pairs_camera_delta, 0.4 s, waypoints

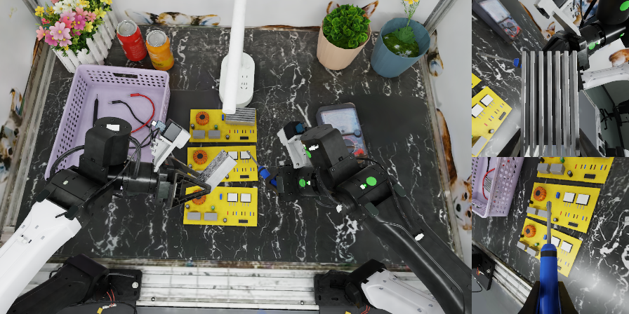R 80 52 749, -59 6 80, 80 -9 60, 17. L -66 51 671, 93 13 34, 29 29 -91, 44. Camera 895, 2 -35 -94

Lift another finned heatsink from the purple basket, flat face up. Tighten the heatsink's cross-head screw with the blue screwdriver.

R: position x=+18 y=-21 z=+60 rotation rx=+9.0 ry=+20.2 rz=+13.3 grip=-17 | L: position x=-9 y=+3 z=+60 rotation rx=+12.9 ry=-11.2 rz=+13.8 grip=-42
